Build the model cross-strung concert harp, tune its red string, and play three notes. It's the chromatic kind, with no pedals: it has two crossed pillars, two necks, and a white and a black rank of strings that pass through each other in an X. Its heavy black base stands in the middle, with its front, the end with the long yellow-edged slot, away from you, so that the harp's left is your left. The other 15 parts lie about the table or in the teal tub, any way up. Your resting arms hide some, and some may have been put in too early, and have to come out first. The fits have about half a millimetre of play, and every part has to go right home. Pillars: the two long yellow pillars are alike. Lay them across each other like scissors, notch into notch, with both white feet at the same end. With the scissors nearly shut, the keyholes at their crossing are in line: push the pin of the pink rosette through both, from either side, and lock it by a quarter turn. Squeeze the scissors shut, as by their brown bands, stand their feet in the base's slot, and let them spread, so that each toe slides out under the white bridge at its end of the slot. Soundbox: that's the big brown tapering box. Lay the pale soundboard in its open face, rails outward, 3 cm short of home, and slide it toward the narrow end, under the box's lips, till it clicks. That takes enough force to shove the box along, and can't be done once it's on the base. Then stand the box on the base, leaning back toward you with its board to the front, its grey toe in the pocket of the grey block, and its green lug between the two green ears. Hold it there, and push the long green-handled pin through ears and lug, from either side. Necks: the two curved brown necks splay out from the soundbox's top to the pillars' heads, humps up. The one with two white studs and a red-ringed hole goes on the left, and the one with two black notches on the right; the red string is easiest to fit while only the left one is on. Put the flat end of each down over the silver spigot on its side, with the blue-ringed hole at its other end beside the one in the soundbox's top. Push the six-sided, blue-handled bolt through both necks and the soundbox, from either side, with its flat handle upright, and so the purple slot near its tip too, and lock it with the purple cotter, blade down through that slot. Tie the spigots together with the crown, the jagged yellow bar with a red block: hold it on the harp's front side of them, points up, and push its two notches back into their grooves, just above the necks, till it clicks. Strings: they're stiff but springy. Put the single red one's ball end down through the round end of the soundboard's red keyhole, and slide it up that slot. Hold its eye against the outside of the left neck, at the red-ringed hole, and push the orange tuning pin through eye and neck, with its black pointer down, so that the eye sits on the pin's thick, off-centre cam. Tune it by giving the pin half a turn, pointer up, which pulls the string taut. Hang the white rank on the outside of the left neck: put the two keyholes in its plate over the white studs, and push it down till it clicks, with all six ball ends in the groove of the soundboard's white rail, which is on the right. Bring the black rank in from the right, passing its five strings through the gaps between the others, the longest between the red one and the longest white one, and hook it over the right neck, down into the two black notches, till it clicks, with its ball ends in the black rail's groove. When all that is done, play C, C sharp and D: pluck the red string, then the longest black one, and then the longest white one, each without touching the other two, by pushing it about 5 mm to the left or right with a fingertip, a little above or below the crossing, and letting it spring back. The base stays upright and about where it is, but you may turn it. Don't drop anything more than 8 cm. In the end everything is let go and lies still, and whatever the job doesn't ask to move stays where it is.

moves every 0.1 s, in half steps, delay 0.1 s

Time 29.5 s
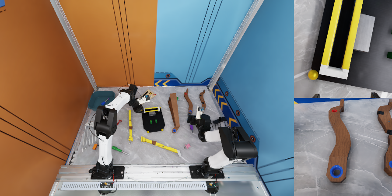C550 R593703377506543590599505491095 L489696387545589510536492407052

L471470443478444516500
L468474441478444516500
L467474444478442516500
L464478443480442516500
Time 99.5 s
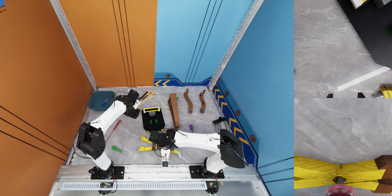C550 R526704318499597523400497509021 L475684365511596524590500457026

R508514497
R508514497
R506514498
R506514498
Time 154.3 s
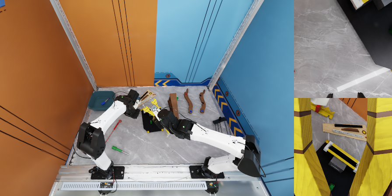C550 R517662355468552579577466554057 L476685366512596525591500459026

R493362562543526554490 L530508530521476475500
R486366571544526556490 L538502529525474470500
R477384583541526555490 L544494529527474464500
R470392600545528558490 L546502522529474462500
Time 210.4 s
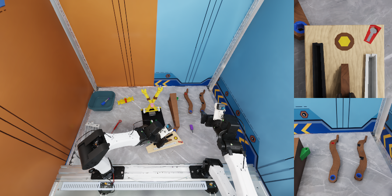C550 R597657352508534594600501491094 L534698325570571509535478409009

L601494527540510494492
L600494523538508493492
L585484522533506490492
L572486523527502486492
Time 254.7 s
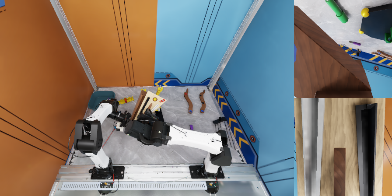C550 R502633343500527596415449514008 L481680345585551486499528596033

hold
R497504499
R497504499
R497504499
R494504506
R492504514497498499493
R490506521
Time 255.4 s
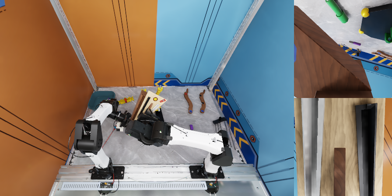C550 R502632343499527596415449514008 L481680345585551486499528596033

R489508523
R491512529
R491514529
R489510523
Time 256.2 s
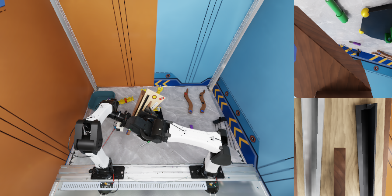C550 R501634348500526596414450513009 L481680345585551486499528596033

R496500512
R496496506498496505493
R496496506498498505493
R498498505
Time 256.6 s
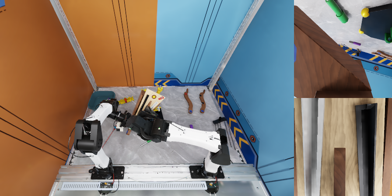C550 R501635349500526596414451513009 L481680345585551486499528596033

R498498505
R498498505
R499496504
R499496503
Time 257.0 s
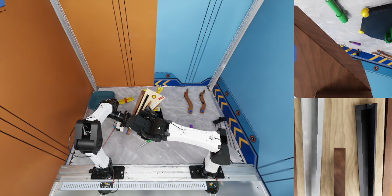C550 R501635350500527596414451514009 L481680345585551486499528596033

R498494501
R498494501
R500494500
R500494500
R499494503
R498494505501498504493
R499496509
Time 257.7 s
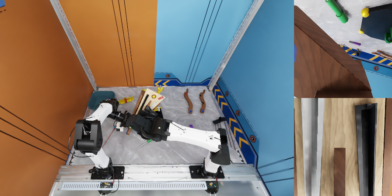C550 R500635350499528596414450513009 L481680345585551486499528596033

R499500509
R501508508
R499518509499496496493
R498526505
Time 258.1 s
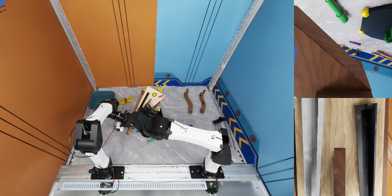C550 R501633352498526596416447512009 L481680345585551486499528596033

R497530503499498496493
R491532499
R488536496
R485540495
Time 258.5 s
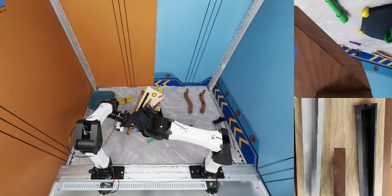C550 R500634352497526596416447512009 L481680345585551486499528596033

R483542494
R485542495498500494493
R484544497498500494493
R480548499498500494493
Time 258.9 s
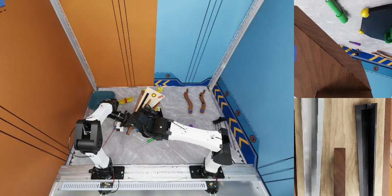C550 R500635352496526596416446512009 L481680345585551486499528596033

R480550499497500492493
R482550504497500492493
R484554508497500492493
R483552506497500491493
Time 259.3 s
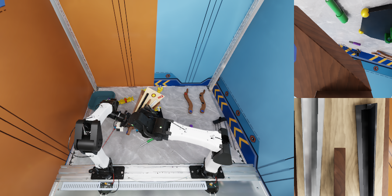C550 R500635352496526596417445511009 L480680345585551486499528596033

R482550504497500491493
R486548503497500491493
R486548503496500489493
R484548504496500489493
R486548503496500489493
R486546503498500488493
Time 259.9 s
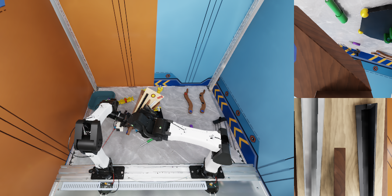C550 R499636352495526596417445511009 L480680345585551486498529596033

R490540502498500490493
R496528501497502492493
R501514504498502494493
R503512503498502494493 L504496499
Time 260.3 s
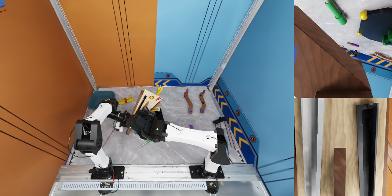C550 R497640352496526596417446511009 L480681346584552487497530595033

R503510501497500492493 L506494498
R503510501497500492493 L506494498
R503510501497500492493 L506494498
R503510501498500494493 L506494498
R503510503498500494493 L506494498
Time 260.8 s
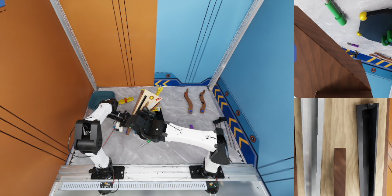C550 R497640352496526596417446511009 L479681346584552487497530595033

R503510503498500494493 L506494498
R503510501498500494493 L504494499
R503510501498500494493 L504494499
R503510503498500494493 L504494499
R503510503498500494493 L504494499
R503508503498500494493 L504494499
R505506502498498494493 L504494501
R510502503496498495493 L504496501
R512498504496498495493 L504496501
R516494503494496496493 L504496501
R517492506494496496493 L503496501
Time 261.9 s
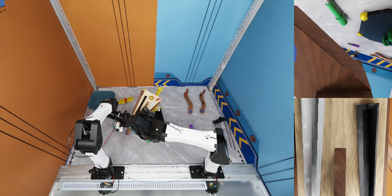C550 R497640352496526596417446511009 L480681345584552486497530595033

R519490510495496498493 L503496501
R517492513 L501496502
R519494517 L501496504
R519494517 L501498504
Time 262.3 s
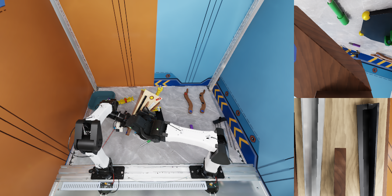C550 R497640352496527596416446511009 L480681345585551485498531595033

R518494515 L499498504
R518496515 L500500506
R518496515 L500500506
R518496515 L500500506
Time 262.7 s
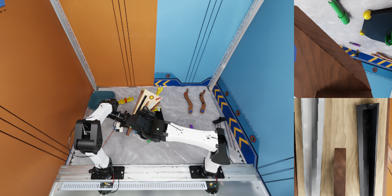C550 R497639352495527596416447511009 L480680345585551485498531595033

R520496514 L500500506
R520496514 L500500506
R520496514 L500500506
R520496514 L500500506
R520496514 L500500506
R520496514 L500500506
R520496514 L500500506
R520496514 L500500506
R515496507497502499493 L500500506
R513496502 L500500506
R509496497 L500500506
R507498491499500498493 L498500507
R505498492 L496502508
R508496493499500496493 L495502508
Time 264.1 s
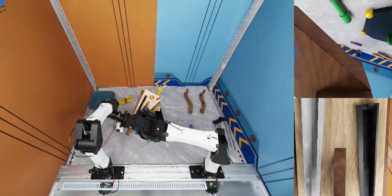C550 R498639352495527596416447511009 L481680344585550485499531595033

R511494494 L495502508
R513488495 L495502508
R515482499498500501493 L496502508
R512478498 L493504505
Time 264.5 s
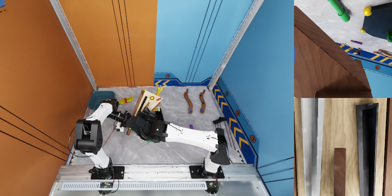C550 R498640351497528596414450512009 L481680345586550485500528596033

R512480498 L495504504
R512480498 L494504502495498504490
R512478498 L494504502495498504490
R512478498 L494504502495498504490
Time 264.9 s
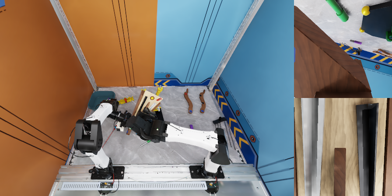C550 R498640351497528596414450512009 L481680345586550486500527596033

R512478498 L496502499495498504490
R510480498 L496502499495498504490
R510480498 L497504499495498504490
R510482498 L497504499
R509482497 L497504499
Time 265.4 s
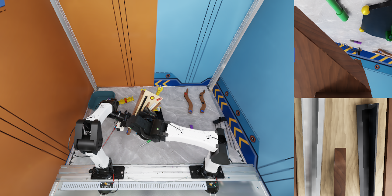C550 R499640351497529596414450512009 L481680345586550486500528596033

R509482497 L497504499
R508484497 L497506499
R506486498 L497506497
R504488501 L497506497
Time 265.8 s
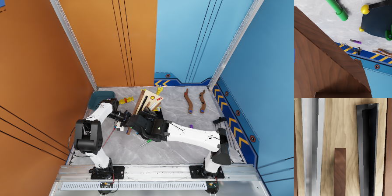C550 R499639351496530595414450512009 L481680345586550486500527596033

R504488501 L497506497
R503488501 L497504497
R501488502504502505493 L499504496
R501488502504502505493 L499504496
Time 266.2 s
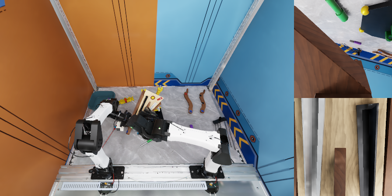C550 R500639351496530595413452512009 L481680345585550486500527596033

R501490502504502505493 L499504496
R498490501504502505493 L499504498
R496494499502502506493 L499504498
R491498499 L499504498
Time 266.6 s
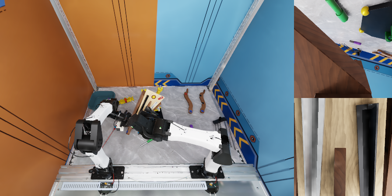C550 R501638351498529596413452512009 L481680345585550486500528596033

R491500499
R489500498
R490500497
R490502497
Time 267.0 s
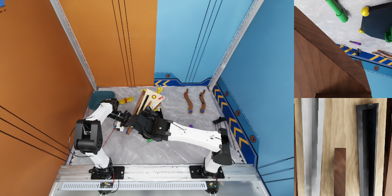C550 R501637351498528596414451512009 L481680345585551486499528596033

R491506499
R494508500
R494508500
R492508503
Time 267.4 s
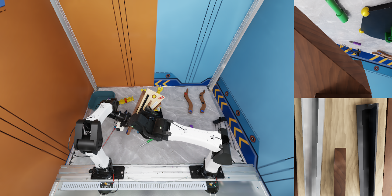C550 R501637351498528596415449513009 L481680345585551486499528596033

R494510506
R495510510
R494512513
R495514515
R495518515
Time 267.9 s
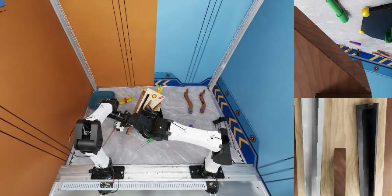C550 R501636352498528596416448513009 L481680345585551486499529596033

R493518511498496494493
R493520509498496494493
R492520507498496494493
R493520505496496495493
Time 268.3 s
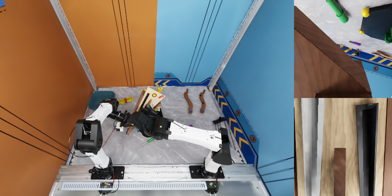C550 R501636353498527596416448513009 L480680345585551486499529596033

R493522505496496495493
R493520505496496495493
R495520504496496495493
R496516501496498495493
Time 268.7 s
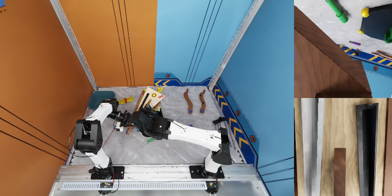C550 R501637354497527596416448512009 L480680345585551486499529596033

R498514501
R498512501
R498510501
R498510501
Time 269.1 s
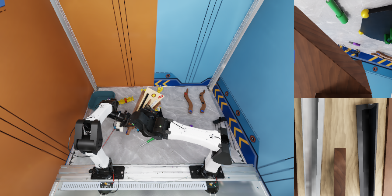C550 R500637354497528596415448512009 L480680345585551486498529596033

R500508500
R502504499
hold
hold
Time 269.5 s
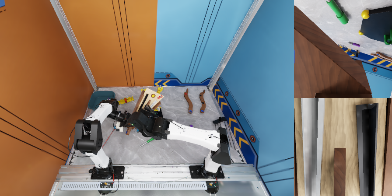C550 R500638354497528596415449512009 L480680345585551486498530595033

hold
hold
hold
hold
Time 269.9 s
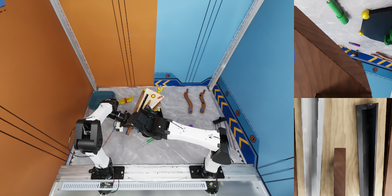C550 R500639354497529596414450512008 L480681345585551486498530595033

hold
R498502501503502503493
R496504499505502507493
R493510498505504507493
R491516499505504509493
R490520497505504507493
R490524495504504505493
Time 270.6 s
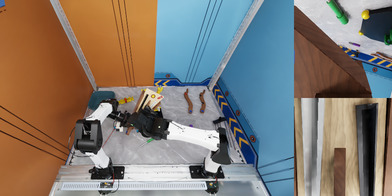C550 R500639354497528596415449513008 L480681345585551486498530595033

R487526494504502505493 L500496500
R485528495 L501496502
R485530493 L500496500
R483528495 L500496500
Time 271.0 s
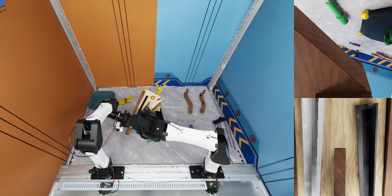C550 R499641353498527596416448513008 L480681345585551486498529596033

R483530495 L502496499
R483530495 L502496499
R483532494 L502496499
R483534494 L502496499
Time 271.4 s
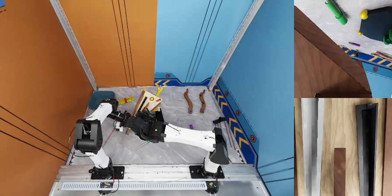C550 R497643352498526596416447513008 L480681345585551486499529596033

R485530495 L502496499
R490524495 L502496499
R493520498 L502496499
R493518498 L502496499
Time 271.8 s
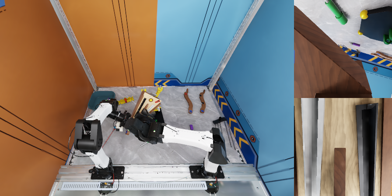C550 R496644352498526596416447513008 L480681345585551486499529596033

R493518498 L502496499
R493518498 L502496499
R495514498
R496508499
hold
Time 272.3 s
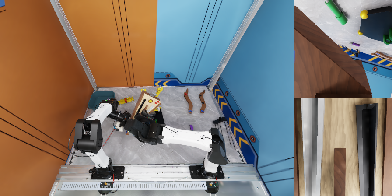C550 R496647351498526596416447513008 L480681345585551486498529596033

hold
hold
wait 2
R495506498497498499493 L504490501501500496490
R492514496495496498493 L509484501502500493490
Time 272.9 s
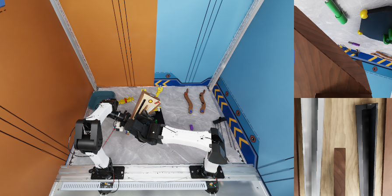C550 R495647351498526596416447512009 L480681346585551486498529596033

R489520493494496496493 L512478504503500490490
R485526493492494496493 L515472505504500488490
R481532490492492495493 L517466506503498486490
R481536488489490493493 L520460508504498482490
R481536488489488493493 L517464506505498483490
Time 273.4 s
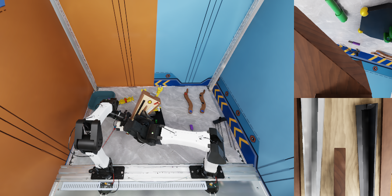C550 R495648351497526596416447512009 L480680346585551486498529596033

R478540487488488491493 L517464506505498483490
R478544487486488492493 L517464506505498483490
R476548487486486490493 L517464506505498483490
R474554486484486491493 L517464506505498483490
R473558484483484489493 L517466506505498483490
R471558485483484489493 L515466505505498483490
R471558485483484489493 L515468505503498484490
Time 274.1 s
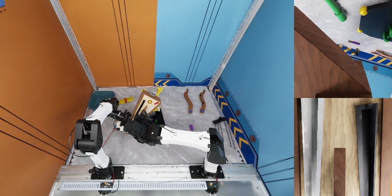C550 R495648351498526597416447513009 L481680346585551486499528596033

R471558485481484490493 L514468503503498484490
R471560485481484490493 L514470503501498485490
R471560485481482490493 L513470502501498485490
R469560486481482490493 L511472502501498485490
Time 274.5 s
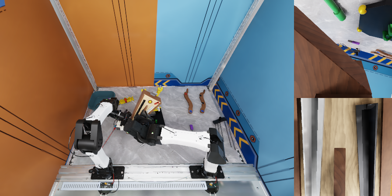C550 R495647351499525597416447513009 L481679347585551487499527596033

R469562484481482490493 L511472500501498485490
R469562484479482490493 L511472500501498485490
R469564484479482490493 L511474500501498485490
R469564484479482490493 L513474500499498485490
R469564484479482490493 L511474500499498485490
R469564484479482490493 L511474500499498485490
R469564484479482490493 L511474500499498485490
R469564484479482490493 L511474500499498485490
R469564484479482490493 L511474500499498485490
R469564484479482490493 L511474500499498485490
R469564484479482490493 L513474500498498484490
R469564484479482490493 L513476500499498485490
R469566484479482490493 L511476500499498485490
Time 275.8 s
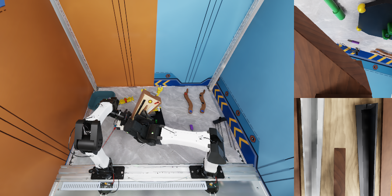C550 R495647351499524597416447513009 L481679347585551487499527596033

R500500500500500500493 L500500500500500500490
hold
R497504499
R493510498496496499493 L499506498
R491514499494496500493 L497508499
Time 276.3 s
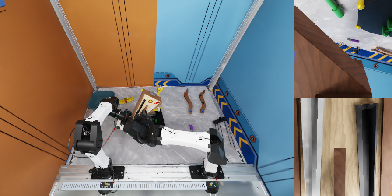C550 R495645351500522598416447512009 L481677347585551488499524597033

R491514499494494500493 L497508499
R491514499494494500514 L497508499
R491514499494494500512 L497508499
R493514498494496500510 L497508499
R502504499 L489522500496500508490
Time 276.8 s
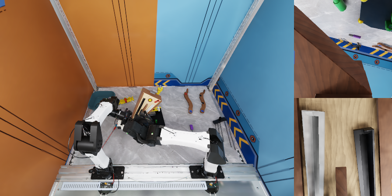C550 R494647350498524597417446512020 L483675347587548488500525597033

R506500500 L489524500497500510490
R506498500 L489524500499500509490
R506498500500500494500 L489524500499500509490
R506498500 L489524500499500509490
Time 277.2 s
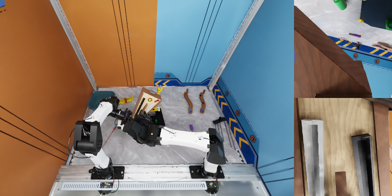C550 R493648350497525597418445512020 L483675347587547488500525597033

R506498500 L489522500498500507490
R507496502 L491520499498500507490
R507494502 L494518500498502507490
R507492502 L496516499500502506490
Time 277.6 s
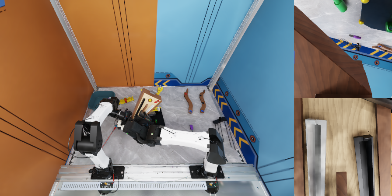C550 R493648350496527596416446512020 L483676346587548487500526597033

R507490502 L496514501
R505490502504504501500 L496512499
R505490502505504502500 L496510499
R503488503505504502500 L498508501
